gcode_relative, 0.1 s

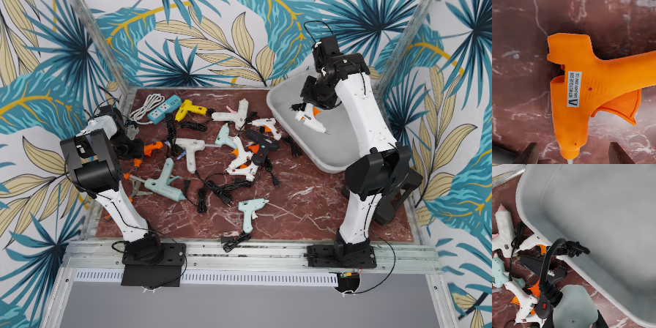R 427 -199 272, 41 8 -91, -29 -93 -21, 27. L 351 436 41, 9 -1 -100, 4 -100 1, 54. Camera -167 -9 928, 49 2 -87, 2 -100 -2

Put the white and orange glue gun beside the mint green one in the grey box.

T1 G91 G1 X19.9 Y-20.6 Z-4.6 A1.8 B-1.2 C-6.1 S0.0
T2 G91 G1 X0.0 Y-0.1 Z-4.2 A0.0 B0.0 C0.0 S54.1
